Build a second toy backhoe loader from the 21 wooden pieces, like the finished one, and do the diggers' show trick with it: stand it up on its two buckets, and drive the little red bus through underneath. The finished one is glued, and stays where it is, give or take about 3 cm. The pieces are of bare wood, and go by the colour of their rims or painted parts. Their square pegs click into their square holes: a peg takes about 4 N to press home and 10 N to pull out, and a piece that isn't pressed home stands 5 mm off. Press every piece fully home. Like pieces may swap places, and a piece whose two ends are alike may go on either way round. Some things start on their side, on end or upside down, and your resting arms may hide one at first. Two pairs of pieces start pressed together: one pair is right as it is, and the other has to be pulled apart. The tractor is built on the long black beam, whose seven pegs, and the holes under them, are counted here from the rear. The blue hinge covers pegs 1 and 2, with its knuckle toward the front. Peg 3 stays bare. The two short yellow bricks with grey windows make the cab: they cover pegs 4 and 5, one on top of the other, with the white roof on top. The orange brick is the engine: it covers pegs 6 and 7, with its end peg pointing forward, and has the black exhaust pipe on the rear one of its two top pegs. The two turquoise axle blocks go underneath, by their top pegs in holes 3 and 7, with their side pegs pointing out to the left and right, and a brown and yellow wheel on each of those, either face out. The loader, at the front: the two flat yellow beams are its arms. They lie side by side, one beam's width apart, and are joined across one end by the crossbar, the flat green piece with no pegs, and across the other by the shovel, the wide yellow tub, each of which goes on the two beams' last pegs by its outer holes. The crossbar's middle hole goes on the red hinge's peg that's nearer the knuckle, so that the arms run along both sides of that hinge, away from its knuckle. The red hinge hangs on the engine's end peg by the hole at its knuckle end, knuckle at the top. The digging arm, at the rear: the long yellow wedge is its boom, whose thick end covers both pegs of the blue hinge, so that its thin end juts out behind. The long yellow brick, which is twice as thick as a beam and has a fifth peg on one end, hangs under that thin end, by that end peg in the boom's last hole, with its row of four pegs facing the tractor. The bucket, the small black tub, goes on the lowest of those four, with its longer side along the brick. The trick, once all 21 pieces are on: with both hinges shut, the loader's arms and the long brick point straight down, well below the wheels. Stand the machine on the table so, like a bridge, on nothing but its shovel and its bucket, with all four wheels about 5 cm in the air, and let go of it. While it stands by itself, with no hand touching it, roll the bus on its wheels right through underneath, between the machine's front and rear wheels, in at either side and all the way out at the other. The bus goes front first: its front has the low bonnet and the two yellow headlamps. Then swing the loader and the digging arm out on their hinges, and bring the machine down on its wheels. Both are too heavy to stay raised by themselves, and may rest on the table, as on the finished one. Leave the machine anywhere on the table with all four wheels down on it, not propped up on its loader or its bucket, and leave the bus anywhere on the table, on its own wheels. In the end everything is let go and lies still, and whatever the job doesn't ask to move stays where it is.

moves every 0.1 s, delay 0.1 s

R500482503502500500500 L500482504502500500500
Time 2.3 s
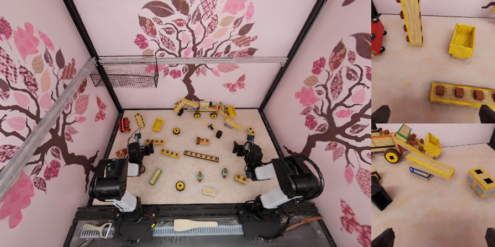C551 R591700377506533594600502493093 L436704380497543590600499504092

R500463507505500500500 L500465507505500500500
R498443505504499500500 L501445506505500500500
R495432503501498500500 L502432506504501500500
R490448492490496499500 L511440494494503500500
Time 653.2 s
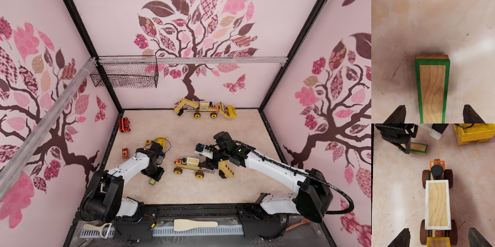C551 R520682337430570514519500598059 L458715329500600499590500456058

L501511505
L501511505
L501510504
L501507504
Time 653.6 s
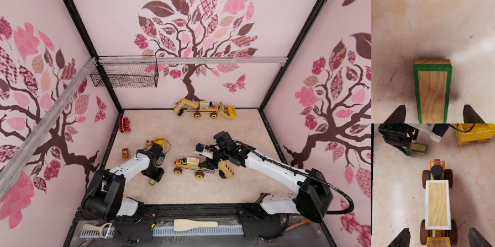C551 R520682337430570514519500598059 L458717329500600500590500456058

L501505505
L500505504
L500505503
L500505502
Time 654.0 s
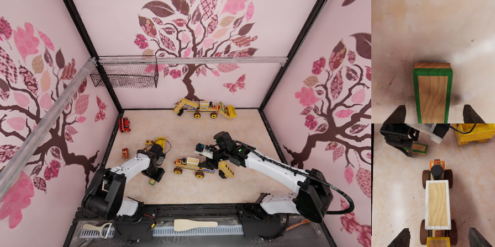C551 R520682337430570514519500598059 L458718330500600500590500456058

L500505502
L500505502
L500504502
L500502502
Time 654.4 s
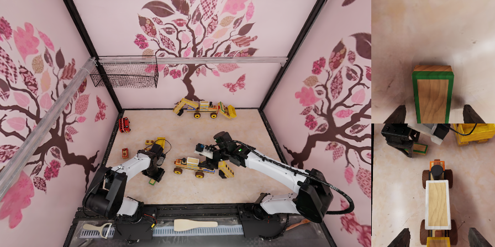C551 R520682337430570514519500598059 L458719330500600500590500456058

L500501501500500500460
L500501501500500500460
L500500500500500500476
L500500500500500500487
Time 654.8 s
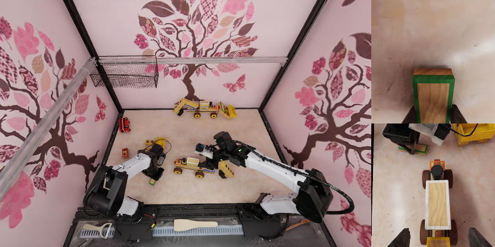C551 R520682337430570514519500598059 L458719330500600500590500456030

L500500500500500500487
L500500500500500500487
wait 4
R500500501 L501486505502500499490
R501500501 L503472510505499498490
L503459515504498499490
L503448521503498499490
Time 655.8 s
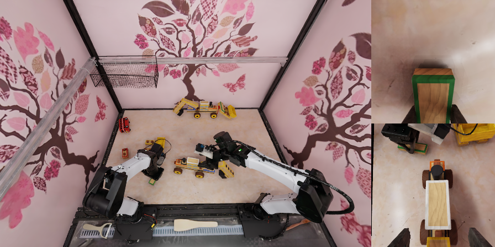C551 R520682337430570514519500598059 L459715332500600502590500456030

L501458516
L496465516499496500490
L493471517497495501490
L494471523497494501490
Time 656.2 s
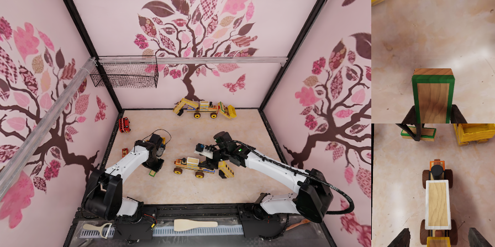C551 R520682337430570514519500598059 L459704339501600503592501460030

L494474532499493500490
L492480535499493500490
L489485536499492500490
L487489538500492500490
